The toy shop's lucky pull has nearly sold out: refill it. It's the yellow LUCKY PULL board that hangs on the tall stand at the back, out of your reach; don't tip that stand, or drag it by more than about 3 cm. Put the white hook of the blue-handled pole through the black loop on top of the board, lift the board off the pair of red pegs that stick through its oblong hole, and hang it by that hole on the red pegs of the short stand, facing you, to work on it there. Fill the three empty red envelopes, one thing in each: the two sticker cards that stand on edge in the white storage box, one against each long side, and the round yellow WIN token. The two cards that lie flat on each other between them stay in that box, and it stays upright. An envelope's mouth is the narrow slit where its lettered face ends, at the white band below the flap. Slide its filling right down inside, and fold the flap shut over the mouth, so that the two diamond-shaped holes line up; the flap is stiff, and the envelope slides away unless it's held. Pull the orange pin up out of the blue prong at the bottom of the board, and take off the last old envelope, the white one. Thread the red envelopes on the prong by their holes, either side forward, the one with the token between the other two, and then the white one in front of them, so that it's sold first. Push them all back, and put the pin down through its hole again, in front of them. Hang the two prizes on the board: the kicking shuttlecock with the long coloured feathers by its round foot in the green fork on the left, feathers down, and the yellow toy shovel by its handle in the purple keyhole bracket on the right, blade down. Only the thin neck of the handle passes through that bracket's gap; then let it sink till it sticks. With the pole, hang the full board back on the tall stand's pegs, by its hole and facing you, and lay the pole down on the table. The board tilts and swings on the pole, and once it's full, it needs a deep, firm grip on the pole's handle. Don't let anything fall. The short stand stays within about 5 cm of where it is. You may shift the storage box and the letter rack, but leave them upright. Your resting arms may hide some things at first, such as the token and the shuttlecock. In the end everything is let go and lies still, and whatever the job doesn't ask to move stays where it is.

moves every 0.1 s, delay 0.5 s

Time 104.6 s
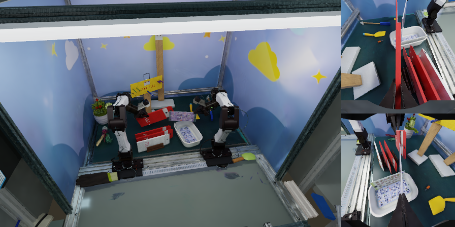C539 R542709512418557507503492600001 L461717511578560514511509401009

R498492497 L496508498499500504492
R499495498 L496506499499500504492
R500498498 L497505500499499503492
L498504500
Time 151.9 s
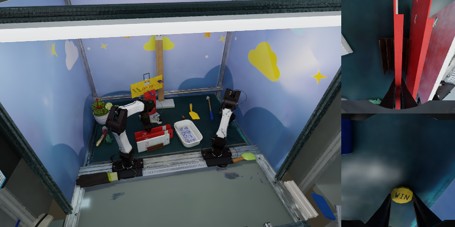C539 R614760541496600496594505533044 L461738495509600505535501407009

R459455486507506506490 L518469515499496479492
R464460487507507506490 L518472513499497480492
R476470491505506504490 L514478508499498484492
R475469492506506504490 L514479508499497484492
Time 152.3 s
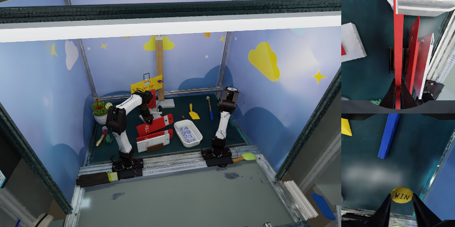C539 R605741541494600508594503533044 L465723501524597509540499409009

R473466492507506504490 L515478509500497482492
R468460493510506504490 L517475514501496480492
R466454493512506504490 L518473516503496478492
R466452494513507504490 L519472517503496477492
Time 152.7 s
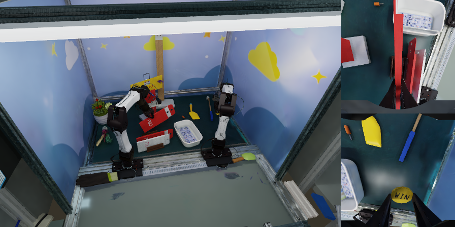C539 R592729539490598516595505532044 L469716506539591511544491411009

R469455495513508503490 L519473516503496477492
R469456496513508504490 L519475515503496477492
R470457497514509504490 L519477513503496477492
R470455499515509504490 L519479511503496477492
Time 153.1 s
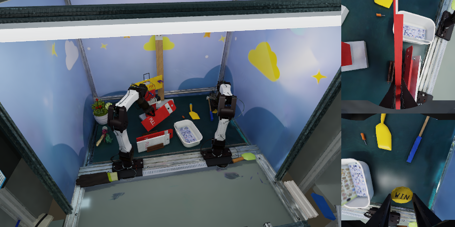C539 R584722536487597520595506530044 L472713508550586511547484413009

R482465500512508503490 L514480508503497482492
R482464501513509503490 L515477507505498481492
R479463500513509503490 L515475507506497480492
R471457499516508504490 L517477506506497478492
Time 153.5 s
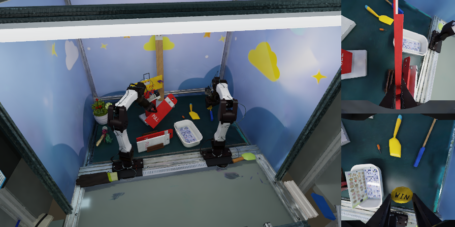C539 R572712534485594530595506530044 L476708512564576515548476416009

R480461501515507504490 L513477506506498482492
R482462502515509505490 L514476506506498482492
R478462503515509505490 L516476506506498481492
R469458503517508506490 L518478503506497479492
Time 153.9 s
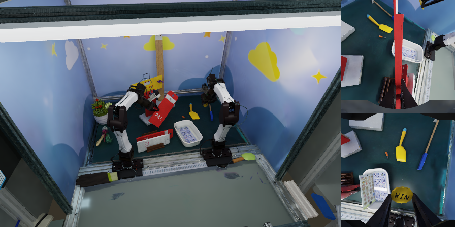C539 R563705533483591537596506528044 L480708515573566518549468419009

R478463505516507506490 L515477503507499483492
R481464506516509507490 L516477502507499482492
R478463505516509507490 L518477501508499482492
R469457503518508508490 L519482497506499481492
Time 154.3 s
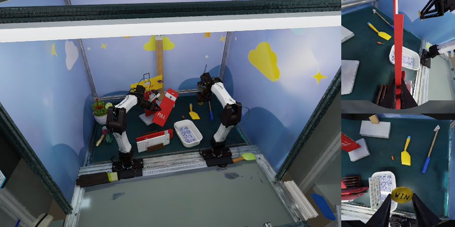C539 R554699531482588544596506527044 L483707516580556522548461421009

R475460505517507508490 L516480498507500484492
R477464506516508509490 L516477499508499483492
R474465504515508509490 L518477499509498481492
R466461502516506510490 L520479496508497480492
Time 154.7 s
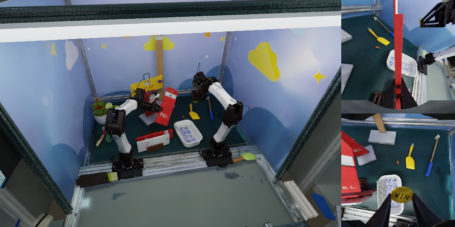C539 R544693530480584551596506528044 L487708517585545526547454425009

R471463503515506510490 L516477498509497483492
R473465504514505511490 L515473500510496482492
R472466503514504511490 L516472501511494480492
R467465500513502512490 L517476498510494480492
